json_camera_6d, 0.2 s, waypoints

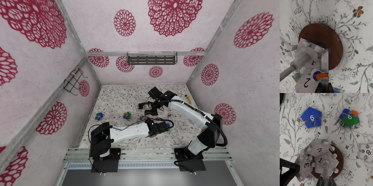R 46 158 652, -53 60 60, -14 -76 63, 10. L 57 270 674, -5 23 97, 11 97 -22, 8. Camera 799, 0 -64 -77
{"right": {"position": [0.046, 0.158, 0.652], "rotation": [-0.833, -0.255, -0.491, -0.142, -0.760, 0.635], "gripper": 0.010}, "left": {"position": [0.057, 0.270, 0.674], "rotation": [0.992, -0.100, 0.070, 0.114, 0.969, -0.219], "gripper": 0.008}}

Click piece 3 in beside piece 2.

{"right": {"position": [0.052, 0.170, 0.661], "rotation": [-0.862, -0.238, -0.447, -0.141, -0.735, 0.663], "gripper": 0.000}, "left": {"position": [0.057, 0.276, 0.672], "rotation": [0.993, -0.098, 0.071, 0.111, 0.968, -0.224], "gripper": 0.000}}
